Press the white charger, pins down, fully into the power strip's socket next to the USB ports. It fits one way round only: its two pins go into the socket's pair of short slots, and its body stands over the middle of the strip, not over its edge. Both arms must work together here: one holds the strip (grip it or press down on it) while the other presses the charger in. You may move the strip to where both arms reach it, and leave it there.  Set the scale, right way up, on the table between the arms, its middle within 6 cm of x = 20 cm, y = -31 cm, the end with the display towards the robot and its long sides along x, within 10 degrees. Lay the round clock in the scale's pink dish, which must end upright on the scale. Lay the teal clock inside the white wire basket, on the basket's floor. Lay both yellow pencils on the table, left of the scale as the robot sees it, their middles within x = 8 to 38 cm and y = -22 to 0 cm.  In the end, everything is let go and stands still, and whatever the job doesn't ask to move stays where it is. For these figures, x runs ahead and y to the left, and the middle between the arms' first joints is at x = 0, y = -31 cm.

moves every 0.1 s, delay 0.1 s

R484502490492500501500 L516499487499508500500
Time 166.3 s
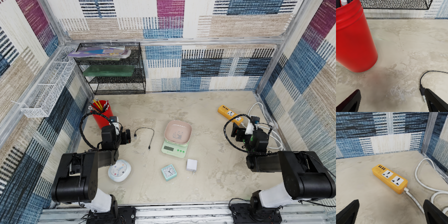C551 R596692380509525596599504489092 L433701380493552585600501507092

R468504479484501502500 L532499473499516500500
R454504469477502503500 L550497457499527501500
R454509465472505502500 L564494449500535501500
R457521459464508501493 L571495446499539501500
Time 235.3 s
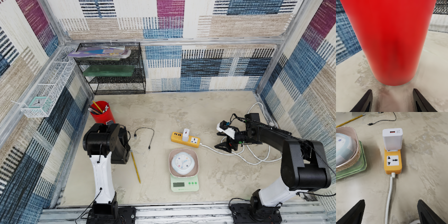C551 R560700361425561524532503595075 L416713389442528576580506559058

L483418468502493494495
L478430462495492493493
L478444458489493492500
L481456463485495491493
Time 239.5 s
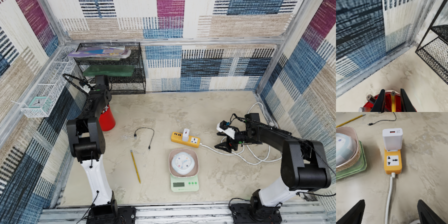C551 R560700361425561524532503595075 L396678413437562546556497583021

L499509502
L499509502
L499509501
L499509501
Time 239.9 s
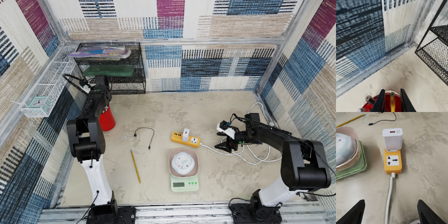C551 R560700361425561524532503595075 L396678414436562546556496583021

L500506500499501499495
L500502501500501499495
L501500501500501499492
L500499501501501499493
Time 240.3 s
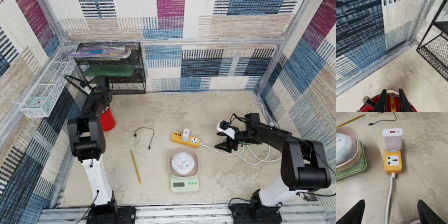C551 R560700361425561524532503595075 L396680414437563545556497583016

L500499501500501499494
L500499500500501500495
L500499500500500500495
L499499500500500500495
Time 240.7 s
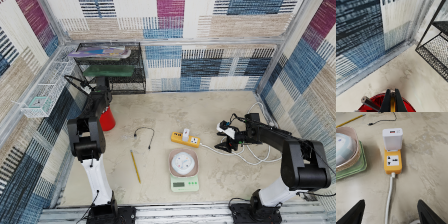C551 R560700361425561524532503595075 L396680414437563546557497582006

L499499500500500500495
hold
L500499500500500500506
hold
L499493499501500502500
L499487498503500505500
L499479497504500508500
L500472495506500511500
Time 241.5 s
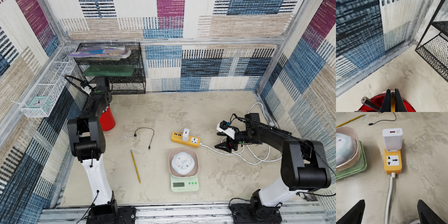C551 R560700361425561524532503595075 L396680414437562546557497582005

L502464492507499514500
L503457490509498516500
L508451490511499518500
L510446490513499519500
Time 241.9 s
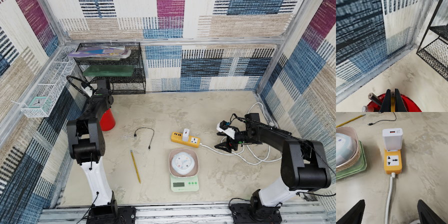C551 R560700361425561524532503595075 L397676412431553549558501581005

L513444488514498520500
L514444487515498521500
L515443486515497520500
L514441486515497519500
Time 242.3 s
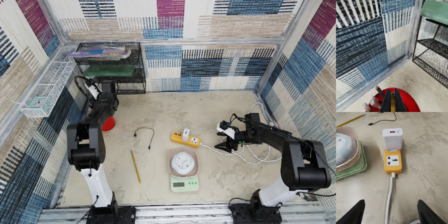C551 R560700361425561524532503595075 L402668409424536554560505580005

L509434489513497514500
L505429490511497510500
L501424491508497506500
L501420493507497504500
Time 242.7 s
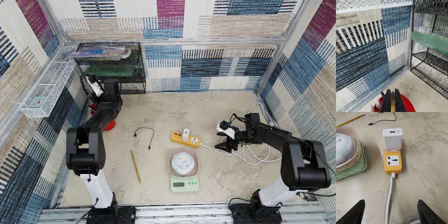C551 R560700361425561524532503595075 L404656408421525556559506580005

L502421492505498502500
L503426489502498502500
L503434488
L503440488
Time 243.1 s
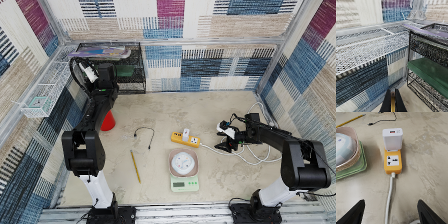C551 R560700361425561524532503595075 L404634409420519557558501581005

L504463490497499501500
L504487493495499501500
L504507497493500501500
L504509499494500501500
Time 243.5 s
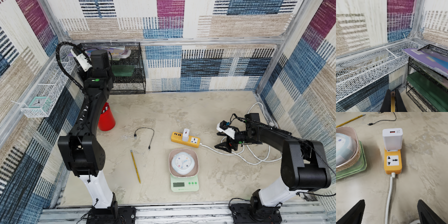C551 R560700361425561524532503595075 L404620406420518556557500582005

L504505499497500500500
L504503499
L504502500
L503500500
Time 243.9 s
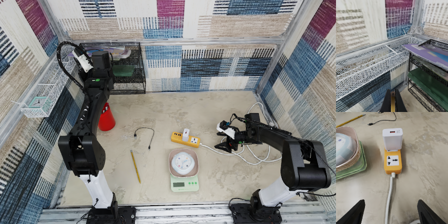C551 R560700361425561524532503595075 L404622406420520556558503582005

hold
L499498499
L499496499
L499497499
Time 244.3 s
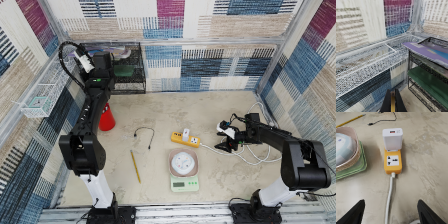C551 R560700361425561524532503595075 L405622406419520556557504582005

L500497499
L500497499
L500497500
L500497500
L500497500
L509486484496504498500
L519476468492508496500
L531481456486513492500
L538490447482516489500
L539519450477517485500
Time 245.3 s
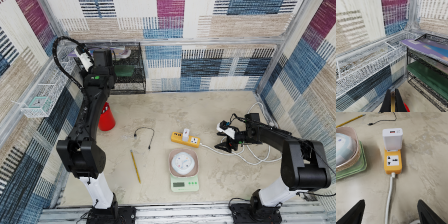C551 R560700361425561524532503595075 L410618400424527559563507577005

L539548458472517483500
L540575467467517482500
L542588471465517481500
L543594471466518480500
